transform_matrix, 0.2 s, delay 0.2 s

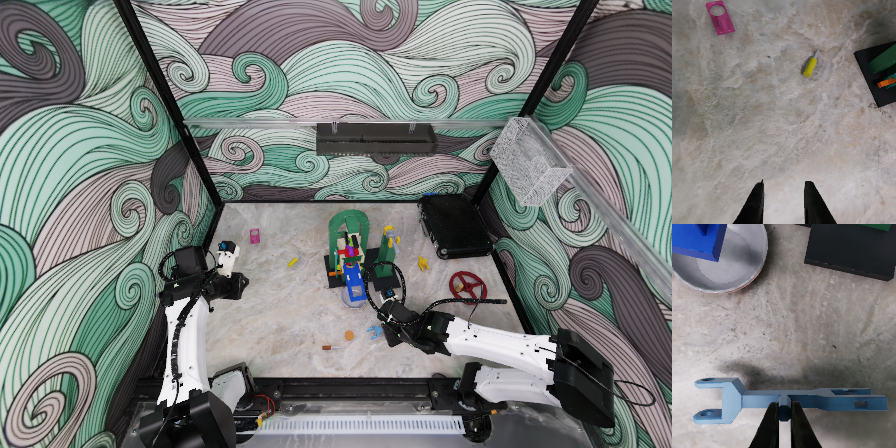R 179 -112 57, 47 16 -87, 37 -93 3, 10. L 256 327 178, 56 -22 -80, -17 -97 15, 28. Camera -126 57 887, 64 0 -76, 0 -100 0
right matrix: 0.800 0.373 0.470 0.179 0.340 -0.927 0.157 -0.112 0.494 0.034 -0.869 0.057; gripper: 0.010
left matrix: 0.809 -0.169 0.563 0.256 -0.047 -0.973 -0.224 0.327 0.586 0.155 -0.795 0.178; gripper: 0.028

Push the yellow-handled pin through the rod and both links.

right matrix: 0.828 0.308 0.468 0.201 0.296 -0.950 0.101 -0.162 0.476 0.055 -0.878 0.099; gripper: 0.000
left matrix: 0.661 -0.305 0.685 0.305 0.015 -0.908 -0.419 0.310 0.750 0.287 -0.596 0.159; gripper: 0.027
